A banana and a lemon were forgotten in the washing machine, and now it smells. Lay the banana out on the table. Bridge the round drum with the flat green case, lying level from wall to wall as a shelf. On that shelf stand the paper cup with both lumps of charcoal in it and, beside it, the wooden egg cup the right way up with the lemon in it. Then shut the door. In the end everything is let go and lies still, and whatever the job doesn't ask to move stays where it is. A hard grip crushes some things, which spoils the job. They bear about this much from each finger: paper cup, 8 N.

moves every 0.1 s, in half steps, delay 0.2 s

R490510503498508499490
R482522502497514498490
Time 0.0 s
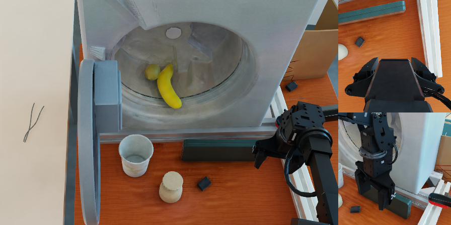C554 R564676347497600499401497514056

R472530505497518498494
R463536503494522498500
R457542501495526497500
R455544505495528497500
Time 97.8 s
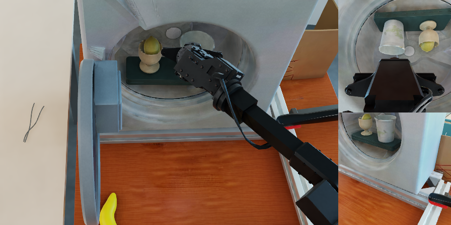C554 R521640386513560579599491490000

R458470455497482498500
R448464446495476497500
R467474464498484499500
R464472474498486499500
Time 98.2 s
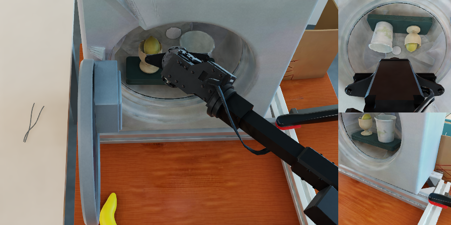C554 R513636379506562578599488502000

R449468471498482496500
R436464466498478496500
R422456471498476496500
R411442480501474496500
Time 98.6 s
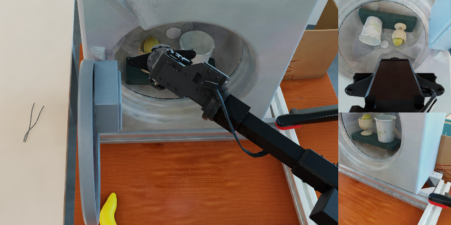C554 R505629373499562578598486513000

R415446478502476497500
R424462475500480497500
R433468474500482497500
R458478483500488500500
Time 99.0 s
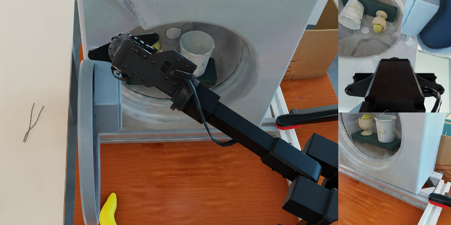C554 R489620369489562578594481528000

R457490474500488497500
R448492463499484494500
R434490455499480494500
R441504448497482490500
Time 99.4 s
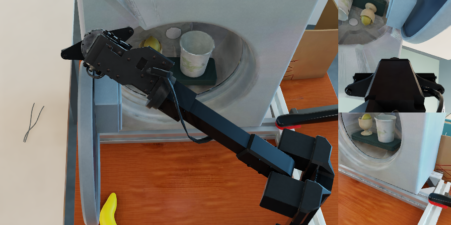C554 R480616365484562577591479536000

R449514444495484489500
R451522441495482489500
R473526441493486490500
R493528448491490489500
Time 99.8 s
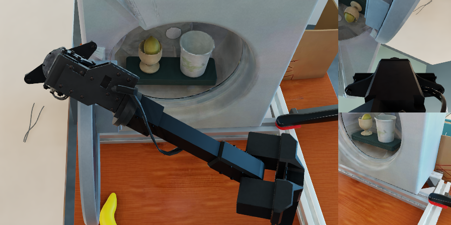C554 R468618355479565573584474547000

R503522455493492490500
R502520462493492490500
R504508473493496495500
R508504479496496499500
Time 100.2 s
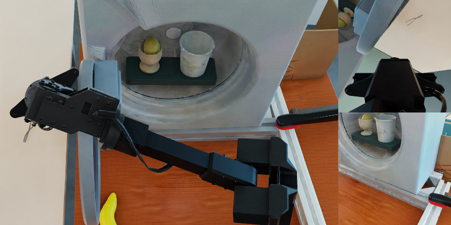C554 R465624347481569569578468554000

R511506481495496497500
R508506481495496497500
R506504482
R510502483497498498500
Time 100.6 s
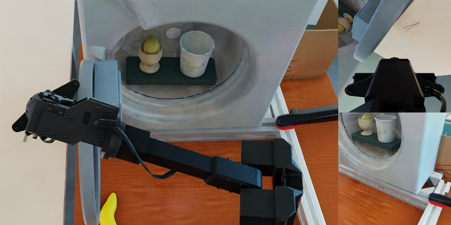C554 R466627343482572567576467556000

R508502481497496498500
R508502481495496497500
R507500487
R505496493
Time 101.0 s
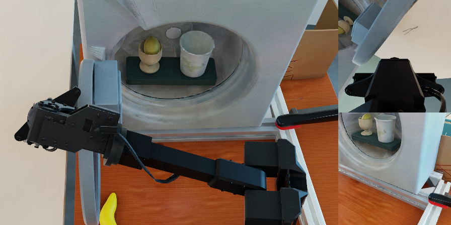C554 R467629341483573566575466557000

R505496493
R505496493
R503494495
R502494494
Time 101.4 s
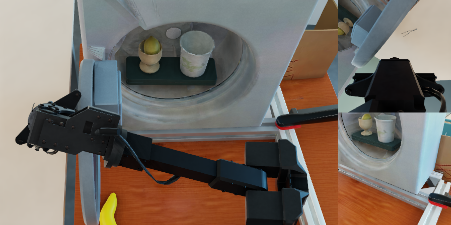C554 R467629340484574566574465557000

R502494494
R502496497
hold
hold
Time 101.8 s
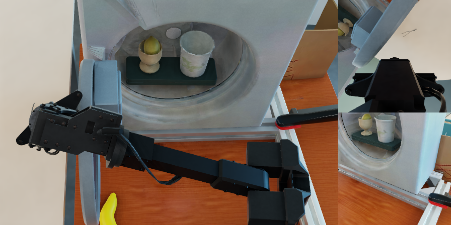C554 R467629340483574565574466558000

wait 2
R514500498
R531496495502500501500
R540496492503502502500
R542498493
R550500496502504501500
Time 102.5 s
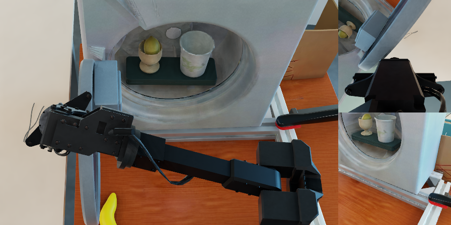C554 R472628339484575565574466558000

R562500500503510500500
R570498508503512500500
R574498516503512500500
R560498516502512501500
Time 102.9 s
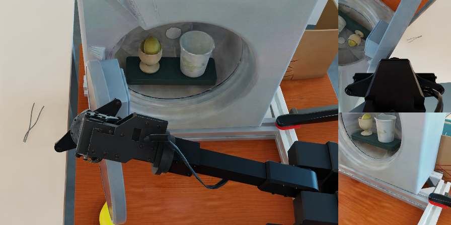C554 R482628337485574565577467555000

R559500520500512500500
R569500527501512498500
R554500524501510498500
R553500528501510498500
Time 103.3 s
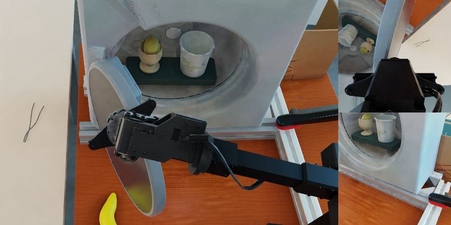C554 R494628339489574566580467551000

R559504535500510497500
R550502530500510500500
R544500534502510501500
R549500542502510501500
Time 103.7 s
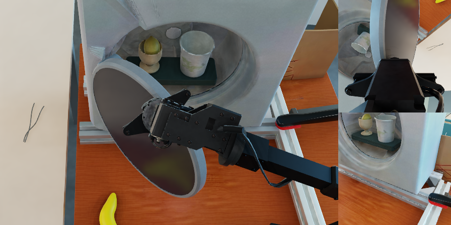C554 R505628344495574567583466544000

R544502539500512500500
R542500545502512501500
R543502553500512500500
R536500546501512498500
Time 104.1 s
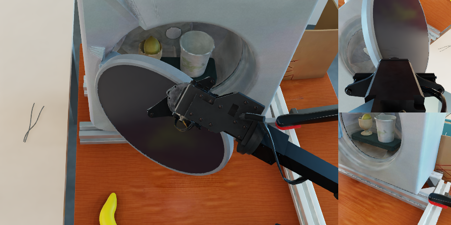C554 R513628351498575567586467539000

R530500551502512501500
R524500559502510501500
R524498556503512500500
R515500548501510498500
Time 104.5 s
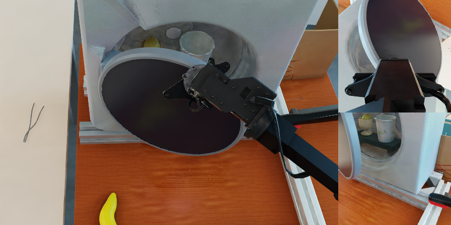C554 R520628360503575566588467534000

R510502544500506500500
R509502543500506500500
R505502528
R503502524
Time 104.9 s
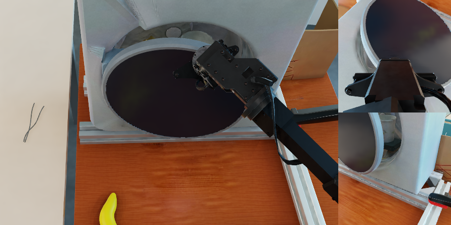C554 R524628368507575566590467528000

R503500524503502500500
R504500525
R502502518
R502502518500502500500
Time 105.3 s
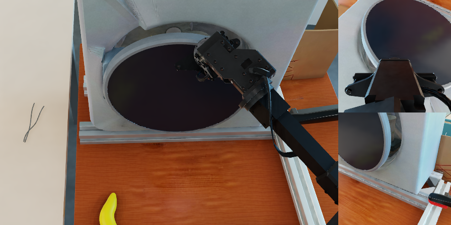C554 R525628372508575566591467526000

R501500523
R503500524
R502502521
R501502516
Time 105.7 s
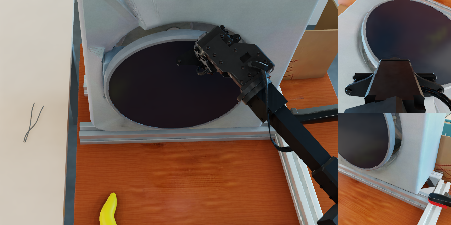C554 R525628374508575566591467526000

R499500512
R499500509
R499502509
R500502507
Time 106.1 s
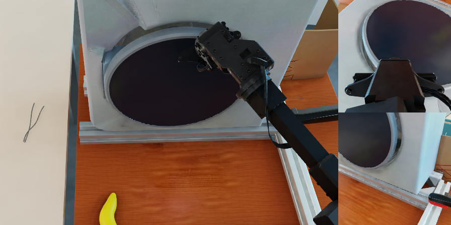C554 R525628376509575566591467525000

R500502507
R500502507
R501500506
R499500504
R499500504
hold
R499484487503500500500
R500468468
R503458455
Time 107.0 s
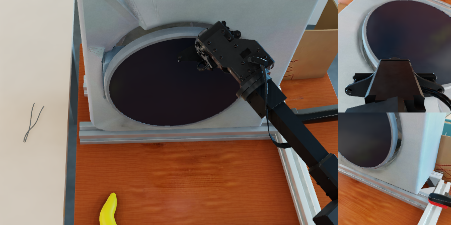C554 R525628376508575566591467526000

R507452449
R507456449502500501540
R508460451503502502540
R506478467502502501540
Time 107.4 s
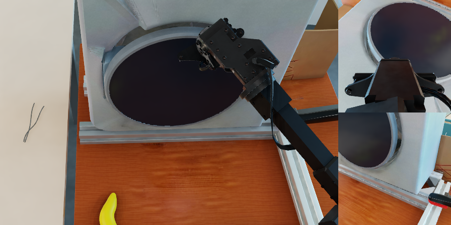C554 R525622371509575566591466526005

R506488482502500501526
R508494489500502500513
R507494487
R507494487
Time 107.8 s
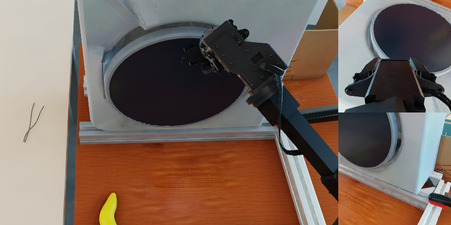C554 R525619367509574567591466525054

R507494487
R504496491
R503498495
hold
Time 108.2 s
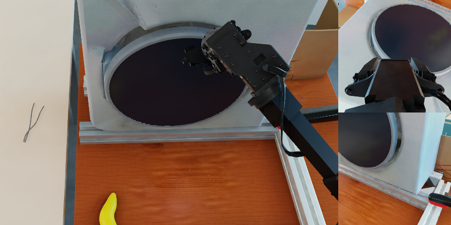C554 R526618366509574567591466524056

hold
hold
hold
hold
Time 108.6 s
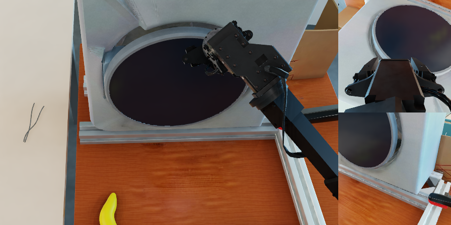C554 R526618366509574567591466524056

hold
hold
hold
hold
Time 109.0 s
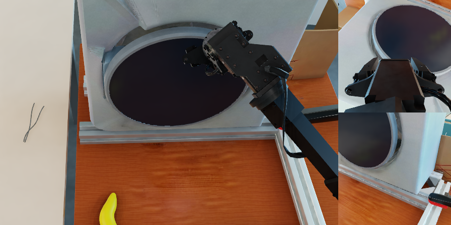C554 R526618366509574567591466524056

hold
hold
hold
hold
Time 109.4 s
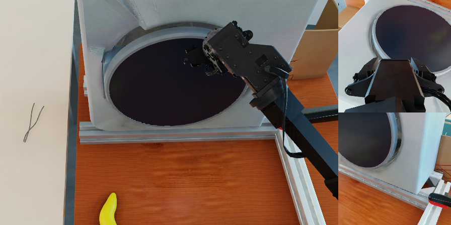C554 R526618366509574567591466524056

hold
hold
hold
hold
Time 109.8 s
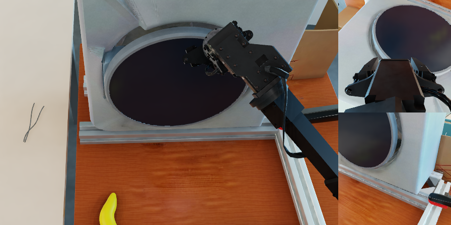C554 R526618366509574567591466524056

done
